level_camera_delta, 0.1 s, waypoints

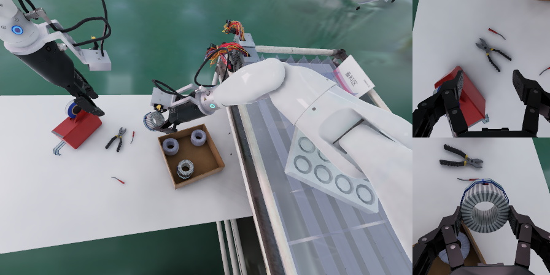R -91 566 362, -62 76 19, 6 -20 98, 62. L -267 500 358, 15 98 14, 48 5 -88, 66. Camera 717, 14 87 47, 99 -15 0

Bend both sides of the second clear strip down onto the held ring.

R514501491502492492483 L496510502501490499501
